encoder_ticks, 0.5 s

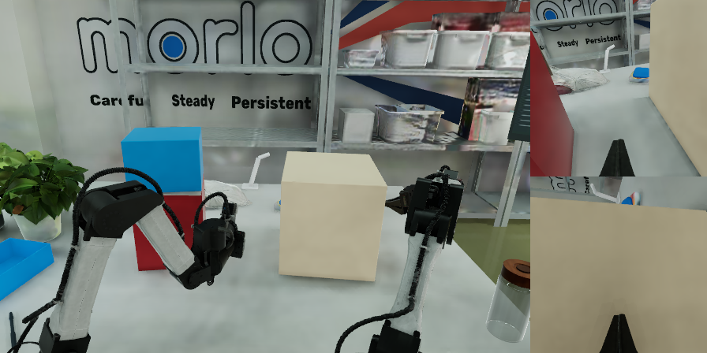R joints -31 138 123 -44 -72 29, 539 -447 185, 63 73 -26, -12 -24 -96, 0. L joints -47 114 49 63 -36 4, 411 19 151, 98 -18 -3, -18 -98 -10, 0. Camera -493 -81 638, 94 1 -34, 2 -100 1
1693,3613,3453,1544,1228,2383,0,1517,3346,2601,2768,1635,2098,0

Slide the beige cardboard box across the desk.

1693,3613,3456,1542,1228,2383,0,1672,3587,2954,2802,2230,1965,0
